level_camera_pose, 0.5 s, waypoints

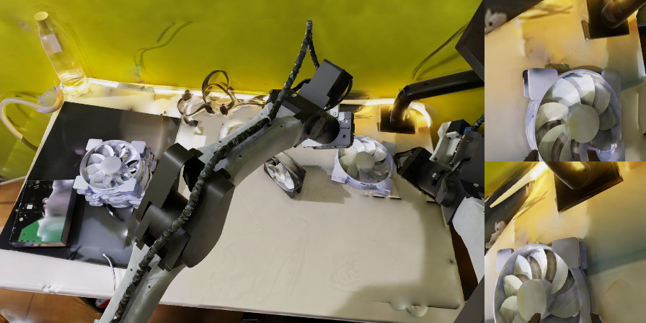R 332 685 416, -16 66 74, 81 51 -28, 32. L 207 670 463, 57 77 29, 82 -50 -29, 32. Camera 754, 0 85 52, 100 0 0
R583671354484566574581551472032 L552668366557577529582450471032

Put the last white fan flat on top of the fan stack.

R583672354485566573581550471032 L552668366557577529582450472032
